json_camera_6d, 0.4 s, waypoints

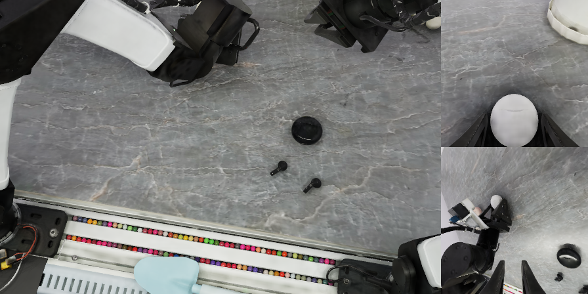R 135 -175 665, -43 -2 90, 70 63 34, 21. L -9 -210 860, 16 -44 88, 98 18 -9, 60. Camera 695, 0 -44 -90
{"right": {"position": [0.135, -0.175, 0.665], "rotation": [0.571, -0.780, 0.256, 0.700, 0.626, 0.345], "gripper": 0.021}, "left": {"position": [-0.009, -0.210, 0.860], "rotation": [0.117, -0.881, -0.458, 0.980, 0.176, -0.089], "gripper": 0.060}}

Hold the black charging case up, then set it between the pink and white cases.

{"right": {"position": [0.180, -0.187, 0.671], "rotation": [0.660, -0.718, 0.221, 0.652, 0.694, 0.306], "gripper": 0.021}, "left": {"position": [-0.012, -0.198, 0.813], "rotation": [0.117, -0.886, -0.448, 0.981, 0.173, -0.088], "gripper": 0.061}}
